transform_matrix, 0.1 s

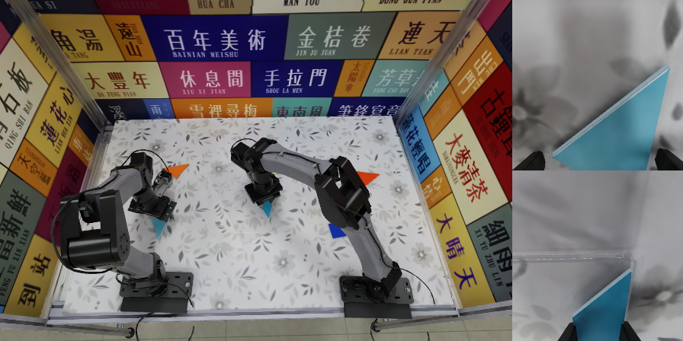R 259 5 25, -13 -8 -99, 47 -88 2, 33. L 214 350 16, 0 0 -100, -28 -96 0, 84. Camera -141 35 906, 51 0 -86, 2 -100 1
right matrix: 0.875 0.467 -0.128 0.259 0.460 -0.884 -0.085 0.005 -0.152 0.015 -0.988 0.025; gripper: 0.033
left matrix: 0.961 -0.275 0.000 0.214 -0.275 -0.961 0.000 0.350 0.000 0.000 -1.000 0.016; gripper: 0.084

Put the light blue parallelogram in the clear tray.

right matrix: 0.880 0.461 -0.115 0.265 0.455 -0.887 -0.073 0.007 -0.136 0.012 -0.991 0.025; gripper: 0.028
left matrix: 0.962 -0.274 0.001 0.214 -0.274 -0.962 -0.002 0.350 0.001 0.001 -1.000 0.016
